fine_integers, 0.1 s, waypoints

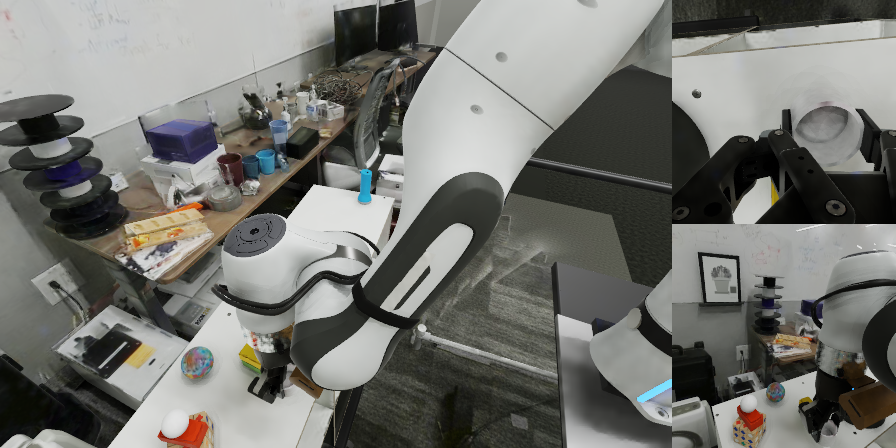R 548 276 62, 0 -1 -100, 1 100 -1, 49. Camera 356 477 633, 33 -70 -63, -90 -43 0
54770,27554,6242,153,31414,-83,4855

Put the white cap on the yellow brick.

59192,26073,10557,80,31508,102,3267
